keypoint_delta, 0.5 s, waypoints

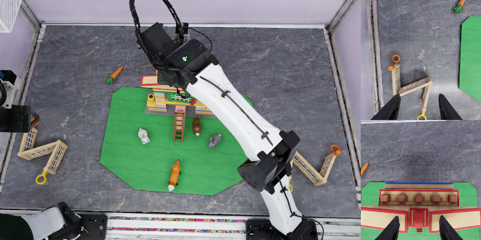R -11 635 396, 3 86 52, 100 1 -8, 52. L -426 668 281, 7 92 39, 100 -5 -6, 52. Camera 863, -2 93 38, 100 2 0

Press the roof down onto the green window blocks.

R499501501500501499509498498 L498500498492502506483497500
